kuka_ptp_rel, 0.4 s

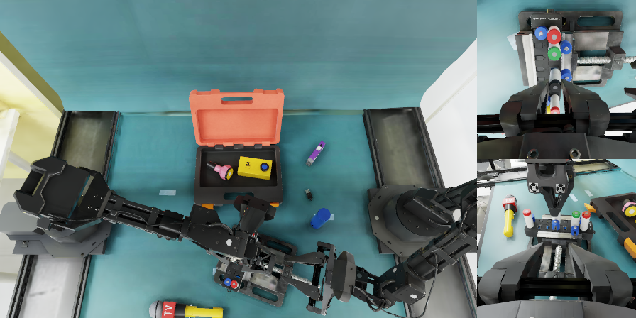R joints 49 7 51 77 -62 -32, -139 -111 118, 26 91 -31, 96 -28 0, 33. L joints -14 26 -12 2 74 -85, -112 -5 110, 1 -5 -100, -35 -94 4, 17. Camera -202 -7 873, 42 1 -91, 0 -100 -2

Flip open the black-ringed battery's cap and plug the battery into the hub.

R: GRIP(33.6)
L: PTP_REL {A1 0.04, A2 0.08, A3 0.01, A4 0.00, A5 -0.06, A6 0.04}
L: GRIP(0.0)
